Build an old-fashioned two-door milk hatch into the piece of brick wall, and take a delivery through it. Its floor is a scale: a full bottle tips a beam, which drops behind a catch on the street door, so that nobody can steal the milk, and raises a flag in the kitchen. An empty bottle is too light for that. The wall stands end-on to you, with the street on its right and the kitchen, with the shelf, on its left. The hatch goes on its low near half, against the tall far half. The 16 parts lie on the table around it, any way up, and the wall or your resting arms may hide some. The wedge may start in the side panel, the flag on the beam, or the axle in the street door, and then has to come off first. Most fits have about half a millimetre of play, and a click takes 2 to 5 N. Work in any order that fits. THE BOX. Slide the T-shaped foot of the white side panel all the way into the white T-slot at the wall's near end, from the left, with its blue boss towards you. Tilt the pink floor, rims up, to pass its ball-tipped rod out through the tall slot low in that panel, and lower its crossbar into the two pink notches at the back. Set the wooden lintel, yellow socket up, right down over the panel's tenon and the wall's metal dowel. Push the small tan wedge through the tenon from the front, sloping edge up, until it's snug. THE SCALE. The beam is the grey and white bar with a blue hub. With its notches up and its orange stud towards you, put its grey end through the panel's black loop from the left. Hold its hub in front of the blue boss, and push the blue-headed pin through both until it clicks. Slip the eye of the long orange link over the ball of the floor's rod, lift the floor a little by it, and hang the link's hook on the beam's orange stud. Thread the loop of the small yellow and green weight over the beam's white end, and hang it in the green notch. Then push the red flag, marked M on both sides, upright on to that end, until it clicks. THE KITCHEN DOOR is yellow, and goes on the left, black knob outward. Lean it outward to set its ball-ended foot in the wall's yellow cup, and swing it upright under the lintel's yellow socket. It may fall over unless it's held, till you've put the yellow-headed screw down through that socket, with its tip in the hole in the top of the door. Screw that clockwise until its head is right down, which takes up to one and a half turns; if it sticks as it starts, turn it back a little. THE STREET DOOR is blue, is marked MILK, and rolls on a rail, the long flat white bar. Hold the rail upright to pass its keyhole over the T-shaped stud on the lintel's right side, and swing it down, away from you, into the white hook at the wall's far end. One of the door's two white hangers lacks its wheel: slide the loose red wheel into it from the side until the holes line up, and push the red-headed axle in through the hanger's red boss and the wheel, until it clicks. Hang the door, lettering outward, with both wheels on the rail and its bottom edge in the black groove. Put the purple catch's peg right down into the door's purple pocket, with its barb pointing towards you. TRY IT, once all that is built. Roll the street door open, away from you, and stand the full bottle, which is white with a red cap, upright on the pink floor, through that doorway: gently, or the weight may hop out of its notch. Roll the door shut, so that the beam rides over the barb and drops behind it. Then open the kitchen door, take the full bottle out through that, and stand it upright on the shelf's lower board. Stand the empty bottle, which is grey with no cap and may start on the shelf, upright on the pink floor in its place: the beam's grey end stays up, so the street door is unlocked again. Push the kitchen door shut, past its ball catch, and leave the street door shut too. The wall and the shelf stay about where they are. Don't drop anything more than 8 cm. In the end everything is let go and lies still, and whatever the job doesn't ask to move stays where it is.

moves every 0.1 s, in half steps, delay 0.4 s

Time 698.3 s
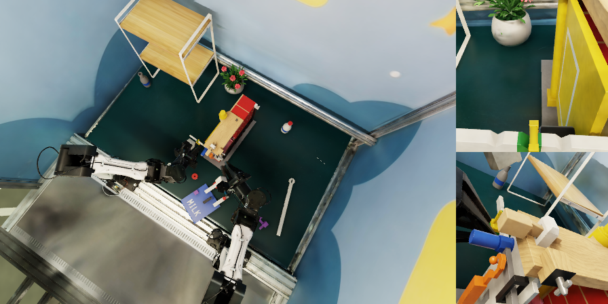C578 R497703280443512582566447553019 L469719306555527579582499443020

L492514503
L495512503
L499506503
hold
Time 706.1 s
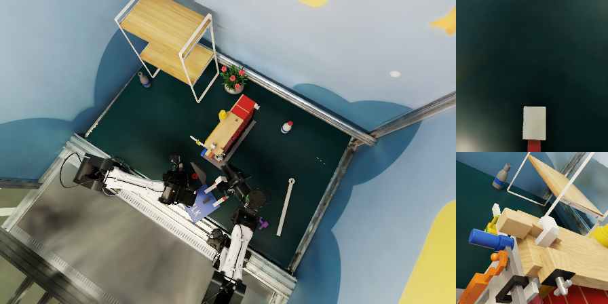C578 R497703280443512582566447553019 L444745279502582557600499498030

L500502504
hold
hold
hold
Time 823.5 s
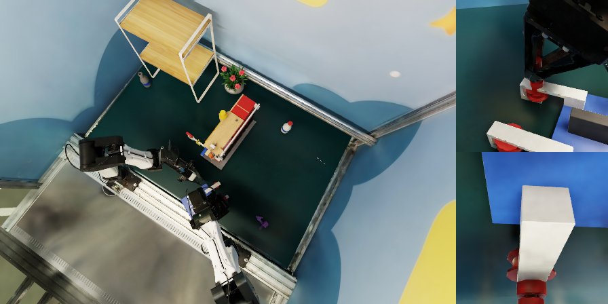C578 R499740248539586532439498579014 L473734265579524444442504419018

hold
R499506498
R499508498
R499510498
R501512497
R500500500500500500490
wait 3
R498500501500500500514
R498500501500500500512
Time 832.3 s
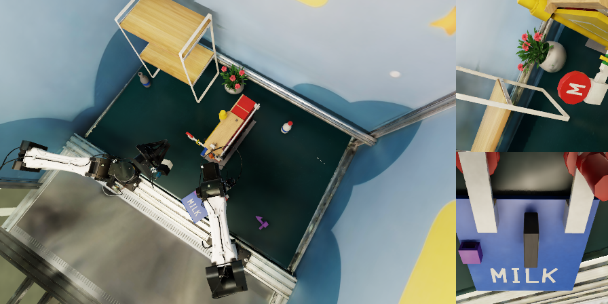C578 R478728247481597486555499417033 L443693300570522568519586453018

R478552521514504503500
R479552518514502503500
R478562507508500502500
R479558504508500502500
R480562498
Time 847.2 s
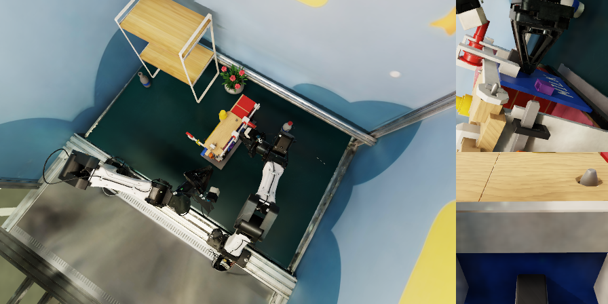C578 R513718314421525556559502581012 L484706277570522568519586453017

R499490498
R499492498
hold
hold
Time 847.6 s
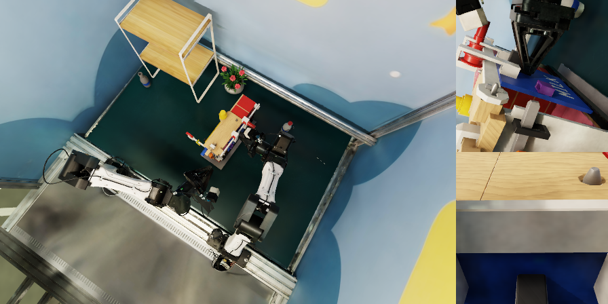C578 R513718314421525556559502581012 L484706277570522568519586453017

hold
hold
R500506500
R501512502
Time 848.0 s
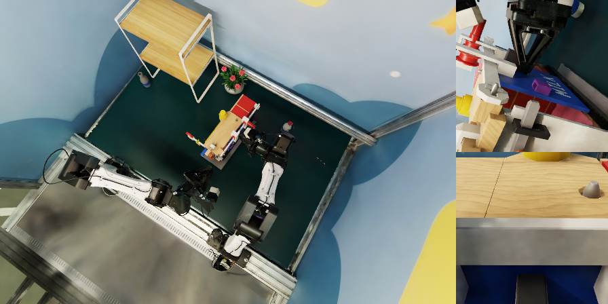C578 R513717314421525557559501581012 L484706277570522568519586453017

R501516502
R501518502
R501518502
R502516503
R500514504
R500512504
R502512503
R502512503
R502512503
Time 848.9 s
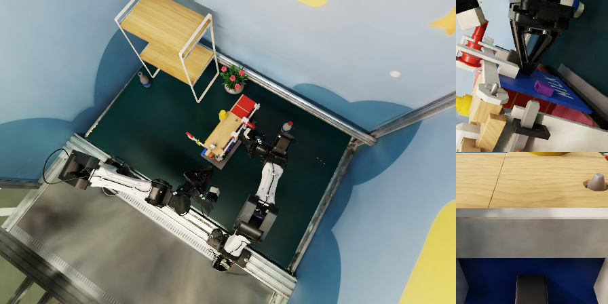C578 R512718313421525556559501581012 L484706277570522568519586453017

R502512503
R501512502
R501514502
R501512502
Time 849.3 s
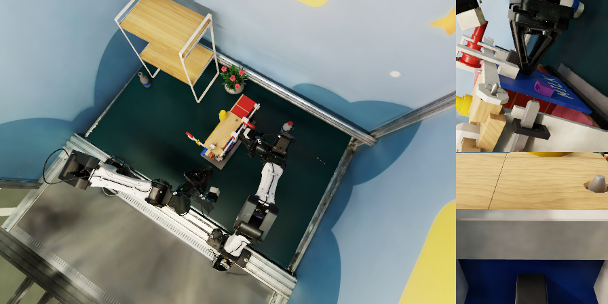C578 R512718314421525557558500581012 L484706277570522568519586453017

R500510500
R500506500
R500504500
R500504500
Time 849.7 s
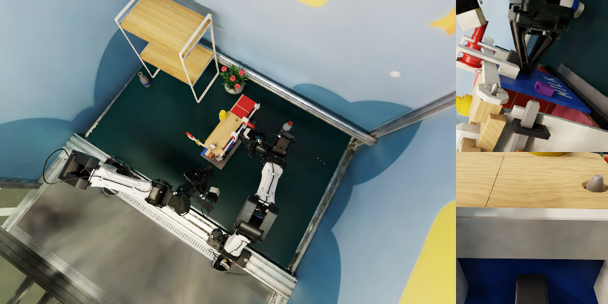C578 R512718314422525557558499581012 L484706277570522568519586453017

R500504500
R500504500
R500504500
R500504500
R500504500
R500504500
R500504500
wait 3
R504504500498502501514
R506506498498502501512
R506506498498502501510
R506496498
R505488497
R505486497
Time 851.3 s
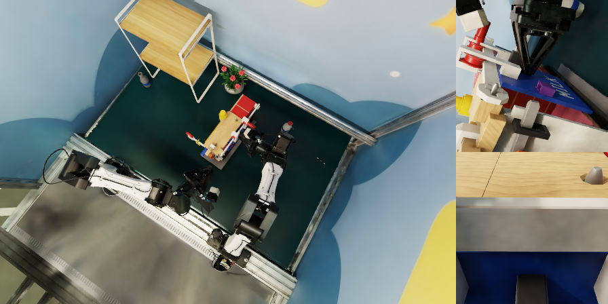C578 R513719314421525557559501581018 L484706277570522568519586453017

R505486497
R505486497
R503486498
R502486499
R500486500
R500486500
R500486500
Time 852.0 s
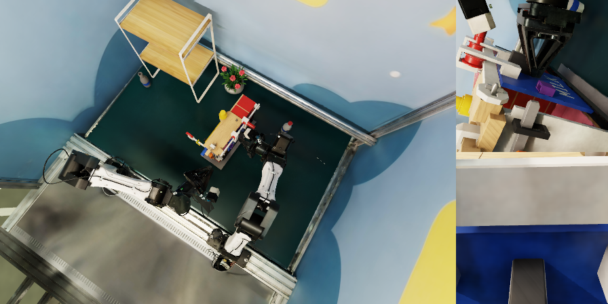C578 R513721314421525556559503581024 L484706277570522568519586453017

R500486500
R500486500
R500490500
hold
hold
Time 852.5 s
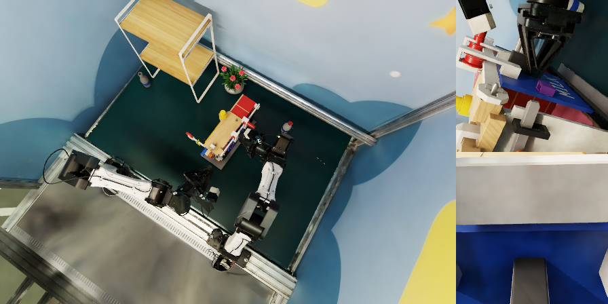C578 R512721314421525556559503581024 L484706277570522568519586453017

hold
hold
R508502483497498499500
R515500464494496502500
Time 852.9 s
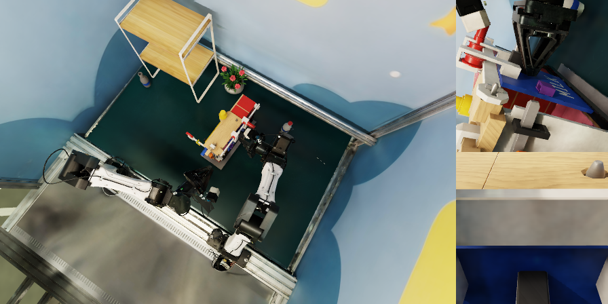C578 R512719314421525557559501581024 L484706277570522568519586453017

R533492455494498502500
R550480456
R556480450490508499500
R555488441478516500500
R540506432465524501500
R529510430458528498500
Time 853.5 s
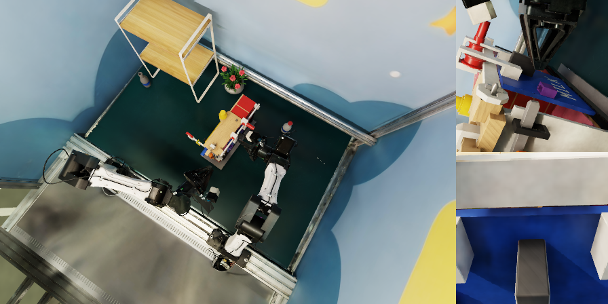C578 R514720310421527556559504581024 L484706277570522568519586453017

R520516428454530498500
R519520426450532499500
R521524425446536501500
R522528422446536501500
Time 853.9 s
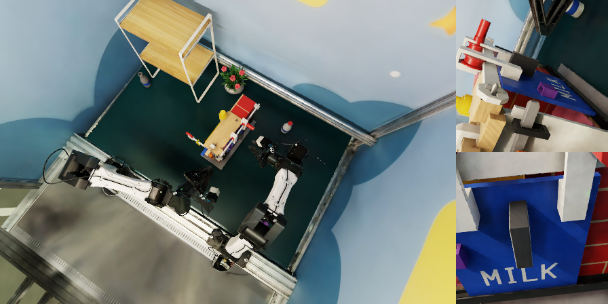C578 R525717302428533561566508574024 L484706277570522568519586453017

R522526422446536501504
R521528421446536501500
R520528419446536501500
R519528417446536501500
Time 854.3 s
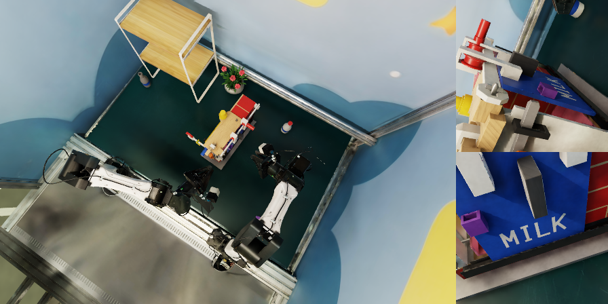C578 R528717291439547563577521560024 L484706277570522568519586453017

R519526417446536501500
R517526416446536501500
R518526413446536504500
R517526411446534504500
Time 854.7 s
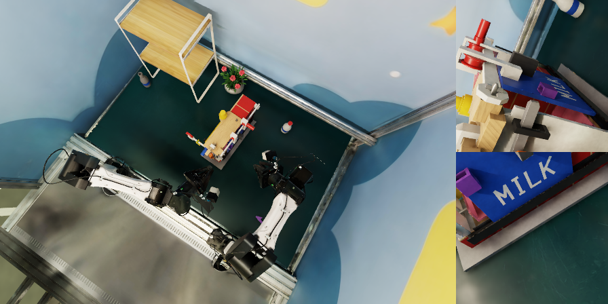C578 R531718282449560562586529542027 L484706277570522568519586453017

R517526411446534504505
R514526410446534501505
R511522410446534501500
R513520409446536501500
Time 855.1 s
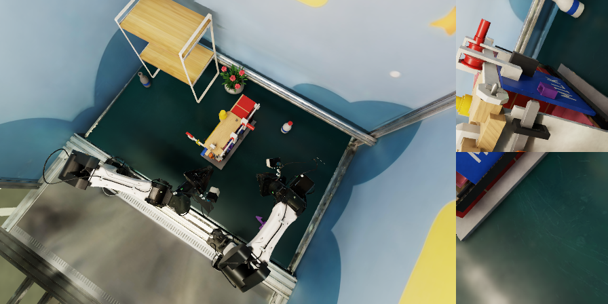C578 R534720270462575554592535517027 L484706277570522568519586453017

R513520409446536501500
R515520408446536501500
R515518408446536501500
R515514408448536500500
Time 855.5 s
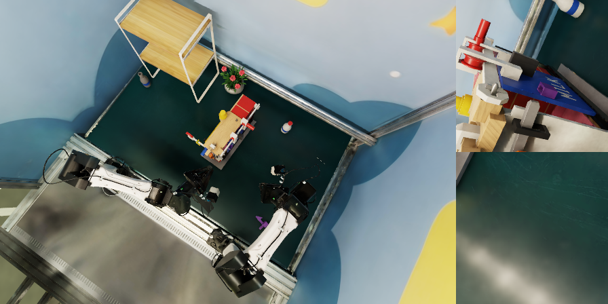C578 R537721259471586542594535493031 L484706277570522568519586453017

R515512408448534500505
R513508409450534499505
R513506409448534500500
R514506413450532499500
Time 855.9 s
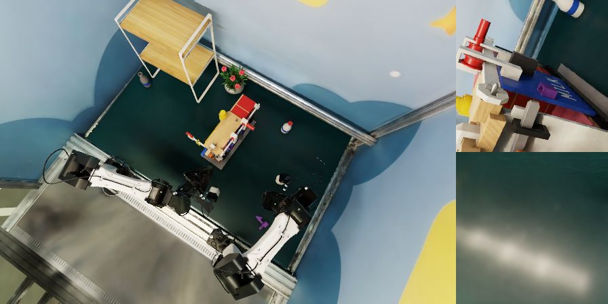C578 R540723249478593529591530472031 L484706277570522568519586453017

R509502433461524501500
R509502440465520501500
R509502447468518501500
R510504449469518503500
